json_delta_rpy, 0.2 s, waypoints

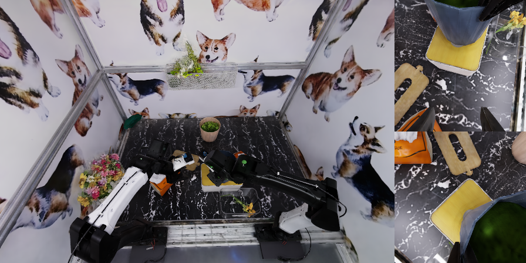R 216 -15 207, 45 26 -85, 69 -70 15, 5. L 219 116 201, 16 -65 -75, -97 -25 1, 50. Camera -122 60 896, 64 -1 -77, -3 -100 -1

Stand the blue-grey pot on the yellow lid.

{"right": {"position": {"x": 3.1, "y": 1.0, "z": 0.7}, "rotation": {"roll": 0.7, "pitch": -0.2, "yaw": 0.1}, "grip": 0.00}, "left": {"position": {"x": -0.1, "y": 0.0, "z": -0.1}, "rotation": {"roll": 0.1, "pitch": 0.1, "yaw": 0.0}}}
